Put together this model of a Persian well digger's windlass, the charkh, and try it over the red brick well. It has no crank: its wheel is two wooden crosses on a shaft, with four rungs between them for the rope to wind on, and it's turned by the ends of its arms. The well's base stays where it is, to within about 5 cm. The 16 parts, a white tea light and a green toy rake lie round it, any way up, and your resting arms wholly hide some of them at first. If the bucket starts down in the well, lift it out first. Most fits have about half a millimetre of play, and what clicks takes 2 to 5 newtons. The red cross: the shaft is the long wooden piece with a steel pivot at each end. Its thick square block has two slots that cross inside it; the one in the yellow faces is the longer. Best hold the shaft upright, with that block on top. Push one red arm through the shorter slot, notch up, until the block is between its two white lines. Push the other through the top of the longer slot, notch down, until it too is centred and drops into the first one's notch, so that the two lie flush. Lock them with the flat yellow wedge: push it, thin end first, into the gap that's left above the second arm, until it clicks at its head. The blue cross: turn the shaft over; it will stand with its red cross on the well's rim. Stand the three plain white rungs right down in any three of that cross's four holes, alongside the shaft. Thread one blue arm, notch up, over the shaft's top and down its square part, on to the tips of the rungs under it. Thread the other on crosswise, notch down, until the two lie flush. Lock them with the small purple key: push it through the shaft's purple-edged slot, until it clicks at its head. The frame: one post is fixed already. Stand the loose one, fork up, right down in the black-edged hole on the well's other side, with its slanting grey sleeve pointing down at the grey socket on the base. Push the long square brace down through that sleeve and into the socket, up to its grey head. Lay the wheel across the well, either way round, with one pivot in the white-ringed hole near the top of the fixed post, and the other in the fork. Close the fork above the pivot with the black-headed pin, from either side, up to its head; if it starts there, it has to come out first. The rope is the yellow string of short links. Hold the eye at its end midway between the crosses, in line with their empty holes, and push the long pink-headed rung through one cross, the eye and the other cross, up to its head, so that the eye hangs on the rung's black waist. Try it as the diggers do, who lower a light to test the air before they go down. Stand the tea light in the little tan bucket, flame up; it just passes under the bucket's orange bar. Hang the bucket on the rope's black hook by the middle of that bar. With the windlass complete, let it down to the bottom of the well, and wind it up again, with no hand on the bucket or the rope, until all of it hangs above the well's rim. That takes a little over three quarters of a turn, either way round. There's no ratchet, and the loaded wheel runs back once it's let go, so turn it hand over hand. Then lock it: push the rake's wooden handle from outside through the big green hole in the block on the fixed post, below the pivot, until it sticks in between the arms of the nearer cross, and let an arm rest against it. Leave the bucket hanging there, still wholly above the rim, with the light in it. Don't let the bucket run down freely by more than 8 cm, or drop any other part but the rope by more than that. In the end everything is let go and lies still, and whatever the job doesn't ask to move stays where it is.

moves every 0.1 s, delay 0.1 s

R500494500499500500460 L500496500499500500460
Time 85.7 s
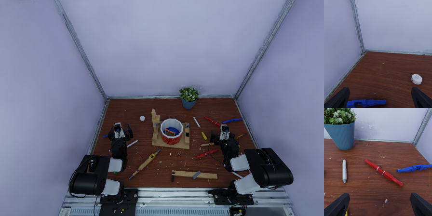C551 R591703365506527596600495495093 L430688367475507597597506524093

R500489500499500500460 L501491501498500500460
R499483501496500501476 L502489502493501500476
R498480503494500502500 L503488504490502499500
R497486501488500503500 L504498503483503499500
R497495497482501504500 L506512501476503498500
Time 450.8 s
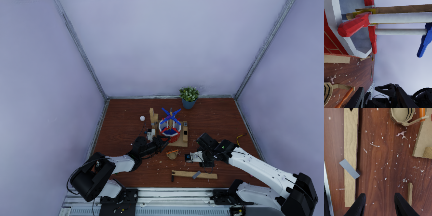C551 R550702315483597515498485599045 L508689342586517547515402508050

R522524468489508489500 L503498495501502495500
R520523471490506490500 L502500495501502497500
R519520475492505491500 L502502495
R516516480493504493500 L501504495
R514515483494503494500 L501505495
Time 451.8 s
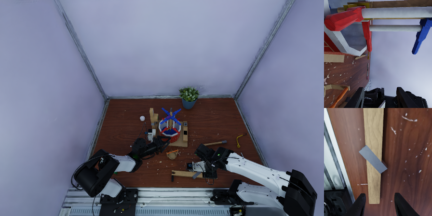C551 R557712303497600503508497600045 L509687341588512546510401506050

R508512491497500496500
R506509492497500497500
R506508493497499497500
R507507493497499497500
R507507493497499497500
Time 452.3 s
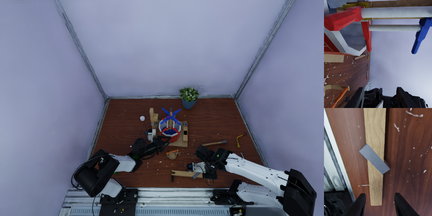C551 R557714303498600502510498600045 L509687341588512546510401506050

R507507493497499497500
R506505494498499498500
R503503496
R501501497
hold
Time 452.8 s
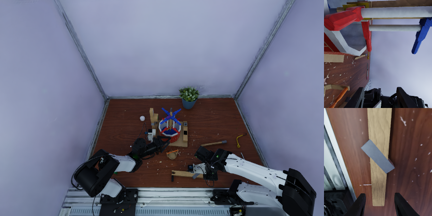C551 R559715301500600500509500600045 L509687341588512546510401506050

hold
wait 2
R497507501
R495513503501500502500
R493516503
R493516503
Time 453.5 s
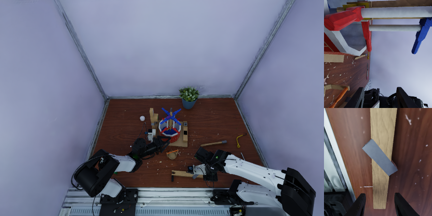C551 R559718301501600500509500600045 L509687341588512546510401506050

R493513504
R495511503
R496507503
R497507501499501501500
R499508500
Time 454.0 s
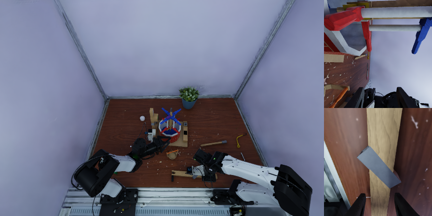C551 R558722301500600501508499600045 L509687341588512546510401506050

R501509498498501499500
R501508498
R500505499
R499503500
R499502500
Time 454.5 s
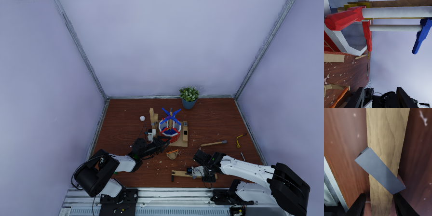C551 R558725301501600500508500600045 L509688341588512546510401506050

hold
R500502499
R500502499
hold
hold
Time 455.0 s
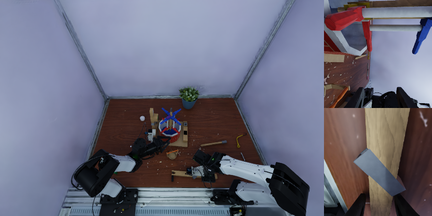C551 R558725301501600500508500600045 L509688341588512546510401506050

hold
hold
hold
hold
R500500500500500500460
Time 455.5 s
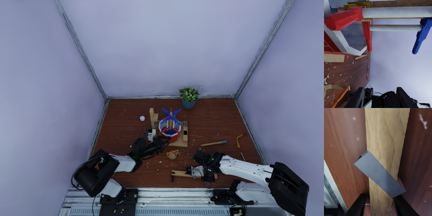C551 R558725301500600500508500600045 L509688341588512546510401506050

R500500500500500500460
R500500500500500500475
R500500500500500500474
R500500500500500500474
R502490499
R503481498500499498490
R502473500500499499490
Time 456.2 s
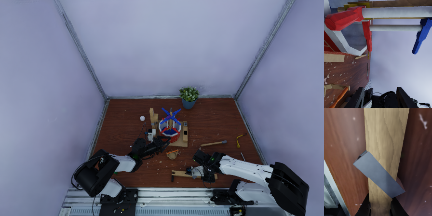C551 R558725301500600499508501600026 L509688341588512546510401506050

R497469503501499501490
R497476504
R500485501
R501492500
R500493501
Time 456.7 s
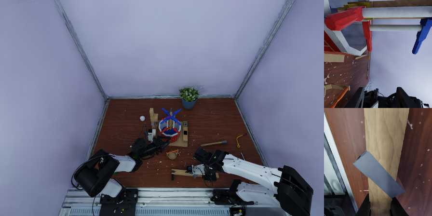C551 R558718301501600499508501600026 L509688341588512546510401506050

R498493503
R498493503
R497493503
R497495503
R499498502
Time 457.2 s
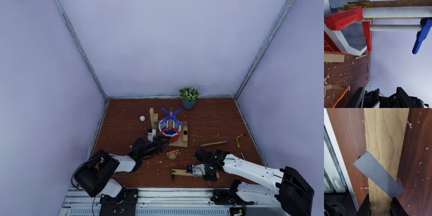C551 R558717301500600499508501600026 L509688341588512546510401506050

hold
hold
hold
hold
R499489502500500501490
R498477505499500503490
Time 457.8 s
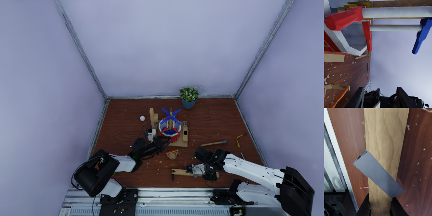C551 R558716301500600500507501600026 L509688341588512546510401506050

R496460514497499508490
R495450519495499513490
R494451522494497518490
R491455521494495522490
R487465522495495524490
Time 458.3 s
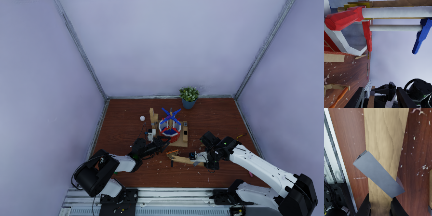C551 R556699312485599501512501599026 L509688341588512546510401506050

R482471525497495526490
R479477528500496526490
R477479532503497526490
R478484528504497522490
R478485533506498522490
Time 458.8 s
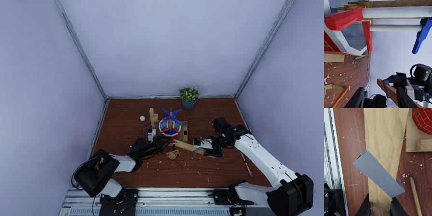C551 R554689324459591501513505599026 L509688341588512546510401506050

R478484538507500523490
R481485536507501521490
R481485540508501522490
R481484543509501523490
R482485540509501521490
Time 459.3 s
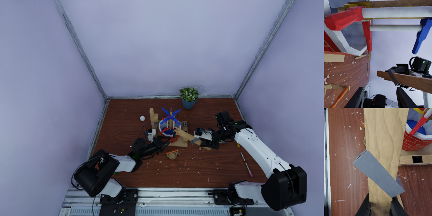C551 R550686336442581508516503599026 L509688341588512546510401506050

R482485543510502522490
R482484546511502523490
R485486538508502520490
R486488539508502521490
R485487540508502523490
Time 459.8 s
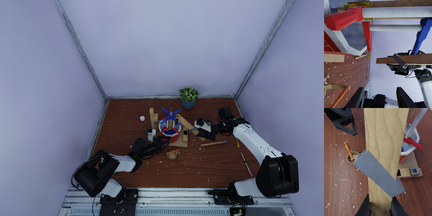C551 R547684351428567518521497598026 L509688341588512546510401506050

R485489543508502525490
R486492542508501526490
R486494538507499526490
R486493535508498526490
R485494529508495526490
